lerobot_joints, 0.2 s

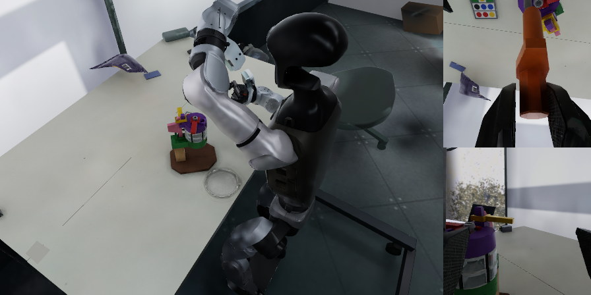R joints -7 -27 3 7 43 -21 53, 291 -108 208, 59 74 33, 78 -62 -1, 75. L joints -142 40 -89 16 -22 -19 -92, 276 -4 371, 40 0 -92, -15 99 -6, 19. Camera -109 506 825, 34 -54 -77, -84 -53 0
{"right_j1.pos": -6.9, "right_j2.pos": -27.3, "right_j3.pos": 3.3, "right_j4.pos": 6.8, "right_j5.pos": 42.9, "right_j6.pos": -20.9, "right_j7.pos": 53.2, "right_grip.pos": 89, "left_j1.pos": -141.7, "left_j2.pos": 39.6, "left_j3.pos": -89.1, "left_j4.pos": 16.2, "left_j5.pos": -22.1, "left_j6.pos": -18.7, "left_j7.pos": -92.2, "left_grip.pos": 23}

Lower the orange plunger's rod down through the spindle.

{"right_j1.pos": -6.9, "right_j2.pos": -27.3, "right_j3.pos": 3.3, "right_j4.pos": 6.8, "right_j5.pos": 42.9, "right_j6.pos": -20.9, "right_j7.pos": 53.2, "right_grip.pos": 90, "left_j1.pos": -146.8, "left_j2.pos": 38.2, "left_j3.pos": -95.1, "left_j4.pos": 17.4, "left_j5.pos": -22.3, "left_j6.pos": -19.2, "left_j7.pos": -90.2, "left_grip.pos": 6}
